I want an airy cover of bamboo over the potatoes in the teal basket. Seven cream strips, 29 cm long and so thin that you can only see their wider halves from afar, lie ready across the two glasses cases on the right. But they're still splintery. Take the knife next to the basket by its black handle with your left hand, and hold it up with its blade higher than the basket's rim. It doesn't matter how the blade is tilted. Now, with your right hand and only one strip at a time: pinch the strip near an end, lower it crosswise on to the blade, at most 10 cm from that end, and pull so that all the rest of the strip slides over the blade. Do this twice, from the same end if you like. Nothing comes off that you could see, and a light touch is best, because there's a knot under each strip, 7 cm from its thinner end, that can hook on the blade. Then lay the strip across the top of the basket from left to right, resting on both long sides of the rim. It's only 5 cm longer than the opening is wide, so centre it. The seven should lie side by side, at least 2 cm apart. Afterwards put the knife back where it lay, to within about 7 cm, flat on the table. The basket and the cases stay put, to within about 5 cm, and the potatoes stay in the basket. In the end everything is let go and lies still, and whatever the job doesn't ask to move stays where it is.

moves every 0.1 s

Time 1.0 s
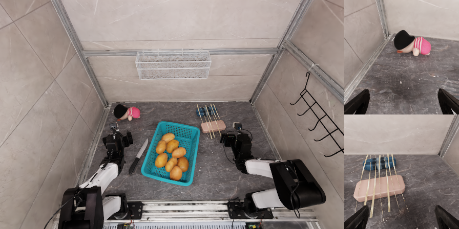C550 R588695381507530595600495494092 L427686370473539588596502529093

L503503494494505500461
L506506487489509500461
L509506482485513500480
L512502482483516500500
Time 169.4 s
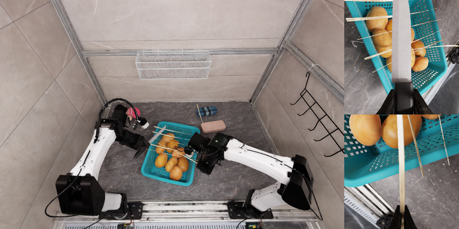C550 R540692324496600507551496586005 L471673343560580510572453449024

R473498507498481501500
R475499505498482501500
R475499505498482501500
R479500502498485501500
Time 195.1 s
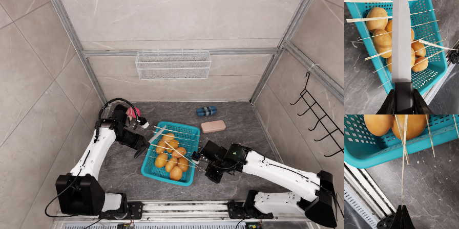C550 R546692316485598511551499586001 L471673343560580511572453449024

R494495500494493489500
R481497501496485492500
R470499502498479495500
R465499502499476497500
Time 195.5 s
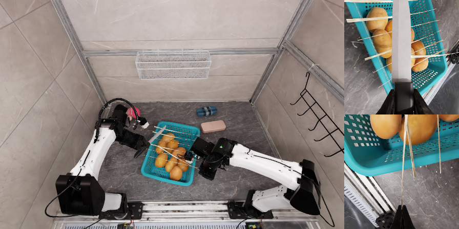C550 R540692318491599505540498592001 L471673343560580511572453449024

R475498501500482498500
R477498502500483499500
R478498501500484500500
R477500502499484500500
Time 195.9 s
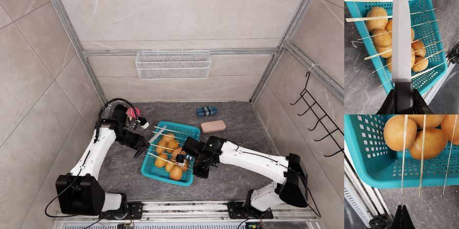C550 R533693319492600505525498597001 L471673343560580510572453449024

R482500500499486500500
R487503499499490499500
R489504498499493499500
R491507498498495498500
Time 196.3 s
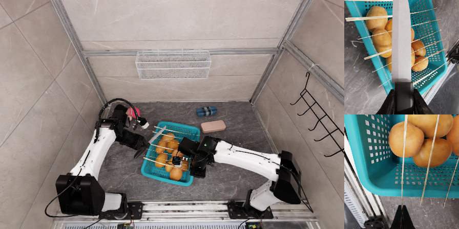C550 R530694320493600503517498599001 L471673343560580510572452449024

R492507499498496498500
R492507499499497498500
R492506499499497498500
R493505499499497499500
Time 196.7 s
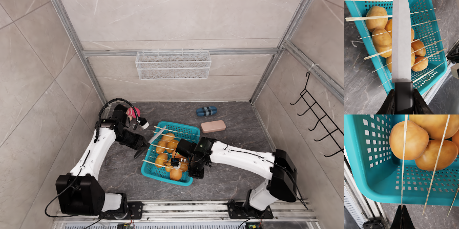C550 R529697320495600502515498599001 L471673343560580510572452449024

R494503499
R495500499
R496500499
R497500498
R497500498
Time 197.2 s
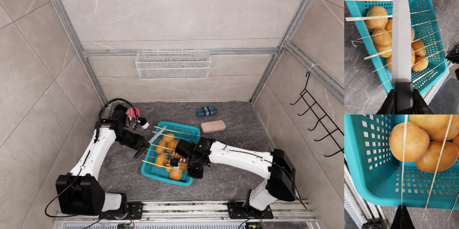C550 R528698320495600502515498599001 L471673343560580510572453449024

R497500498
R498499499
hold
hold
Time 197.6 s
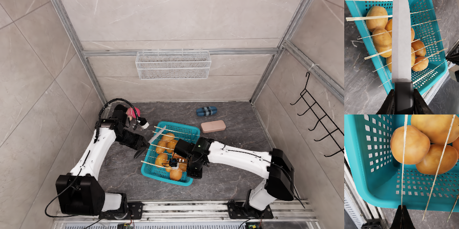C550 R527697320495600503513498599001 L470673343560580510572453449024

R502500498
R502500498
hold
hold
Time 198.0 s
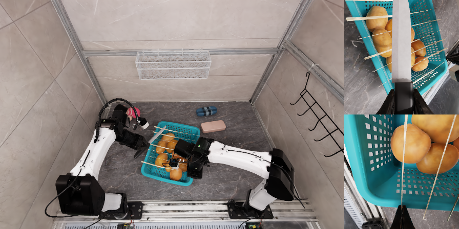C550 R528697320496600502513499599001 L470673343560580510572453449024

hold
hold
hold
R499500500500500500518 L487503501503495505490
R500500500500500500518 L474506502507491511490
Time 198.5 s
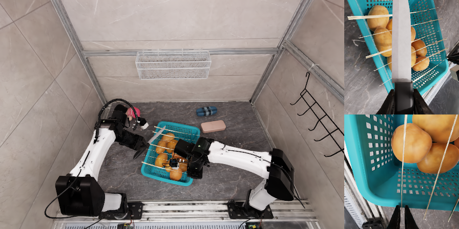C550 R528697319496600502513499599012 L469674342558581512574455450024

R500485501501501502511 L465507504510488516490
R500470501501501504500 L463507507511488517490
R500468501501501505500 L471506509509490514490
R516470502502504509500 L469508510509490515490
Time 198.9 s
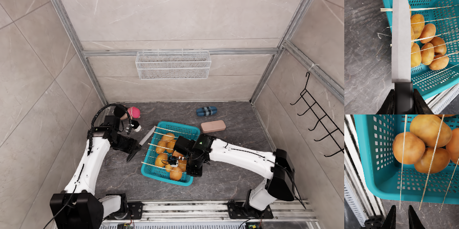C550 R526691320492600503513498599018 L459676341543587525585471456024

R533475502503507511500 L466508511510489517490
R532482502503506509500 L472506511509490514490
R534487504504507511500 L473508511510490514490
R534494505503507512500 L474511512510490514490
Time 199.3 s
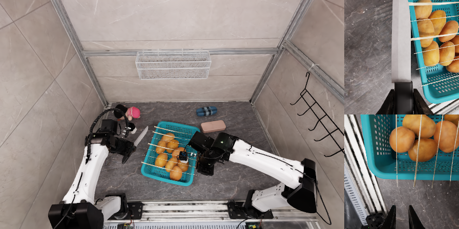C550 R537685320482598506520498598018 L452680341528590533591486461024

R534498506503508511500 L476512512510490513490
R533493508505508514500 L480518513508492510490
R532492508506507516500 L483525515507495506490
R530494508505506514500 L487526514505496504490
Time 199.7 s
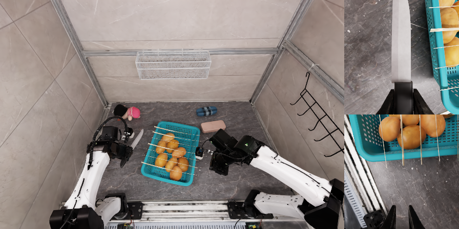C550 R550683322471595512532498595018 L447689340519591537594494467024

R529493507505506514500 L491529514506498503490
R527493506505504514500 L495531516507500502490
R530496506504505514500 L496534516507500502490
R518497502503501510500 L496535516507500502490
